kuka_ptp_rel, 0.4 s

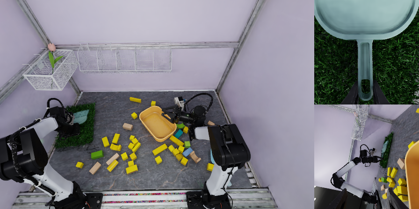R joints 7 106 46 69 -69 86, 382 -103 199, 26 97 5, 22 -1 -97, 59. L joints 22 103 65 -35 2 6, 353 440 34, 29 7 -96, 27 -96 1, 20. Camera -53 -63 790, 64 -1 -77, -2 -100 -1

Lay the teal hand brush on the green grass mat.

R: GRIP(59.8)
L: PTP_REL {A1 -0.03, A2 0.05, A3 -0.01, A4 0.04, A5 -0.01, A6 -0.05}
L: GRIP(0.0)
